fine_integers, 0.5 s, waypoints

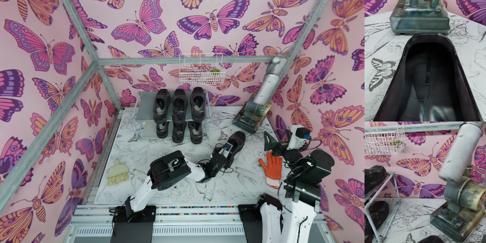R 233 -326 351, 99 10 -4, 9 -99 -3, 92. L 292 -187 84, 73 -62 -28, -65 -76 1, 69. Camera -127 65 868, 64 0 -77, -1 -100 -1
23296,-32570,35095,-21984,-681,-21148,9221,29201,-18654,8441,20919,-7571,15569,6862

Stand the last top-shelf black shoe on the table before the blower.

23300,-32560,35082,-21983,-682,-21145,9240,29328,-17979,5715,21446,-7836,15208,2768
